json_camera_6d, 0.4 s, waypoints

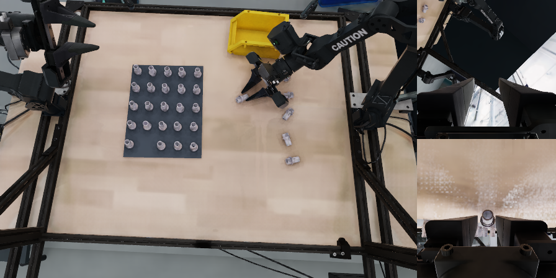R 120 -136 822, -74 52 42, 46 86 -24, 24. L -209 -181 471, 100 7 6, 9 -78 -62, 34. Camera 768, 1 -28 -96
{"right": {"position": [0.120, -0.136, 0.822], "rotation": [0.484, -0.017, 0.875, 0.460, 0.856, -0.237], "gripper": 0.024}, "left": {"position": [-0.209, -0.181, 0.471], "rotation": [-0.004, -0.620, 0.785, 0.087, -0.782, -0.617], "gripper": 0.034}}

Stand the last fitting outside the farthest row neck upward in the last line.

{"right": {"position": [0.109, -0.135, 0.803], "rotation": [0.487, -0.054, 0.872, 0.510, 0.828, -0.234], "gripper": 0.004}, "left": {"position": [-0.204, -0.180, 0.477], "rotation": [-0.021, -0.628, 0.778, 0.104, -0.775, -0.623], "gripper": 0.035}}
